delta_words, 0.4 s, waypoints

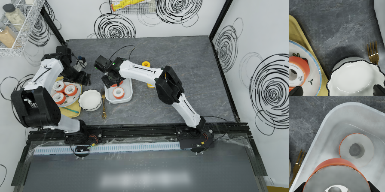R -184 742 487, -25 91 34, 83 1 56, 71. L -353 716 461, 6 98 19, 97 -2 -22, 89. Camera 841, 0 89 46, 100 0 0

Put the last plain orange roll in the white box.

R right 1 down 15 away 4 tipaway 1 cw 1 tipright 1 close 41 L left 1 up 1 near 1 tipleft 1 open 1
